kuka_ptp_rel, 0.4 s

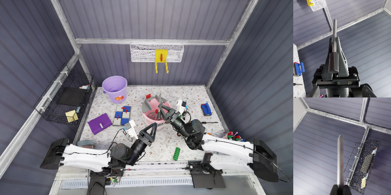R joints 57 64 30 54 8 75, 223 -16 369, 64 68 35, 39 11 -91, 8. L joints -91 53 24 52 -50 -51, 127 29 347, 76 -60 25, -40 -13 91, 54. Camera -141 71 878, 64 -2 -76, -2 -100 1

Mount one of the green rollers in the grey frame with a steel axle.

R: PTP_REL {A1 0.29, A2 -0.12, A3 0.11, A4 -0.22, A5 0.32, A6 0.07}
R: GRIP(0.0)
L: PTP_REL {A1 0.21, A2 0.03, A3 0.18, A4 -0.28, A5 0.24, A6 -0.13}
L: GRIP(54.1)
